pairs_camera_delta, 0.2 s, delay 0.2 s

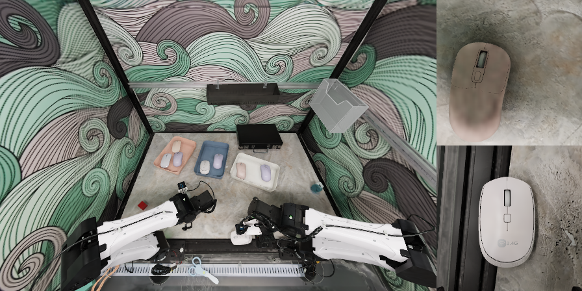R 146 363 606, -33 65 69, -12 -75 65, 82. L -137 286 683, -18 25 95, 92 -30 25, 79. Camera 796, 0 -65 -76

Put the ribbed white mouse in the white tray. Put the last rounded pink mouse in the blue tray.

R: position x=+0 y=+0 z=+0 grip=+1 | L: position x=-20 y=+7 z=-10 rotation rx=+1.6 ry=-1.9 rz=-1.2 grip=+1
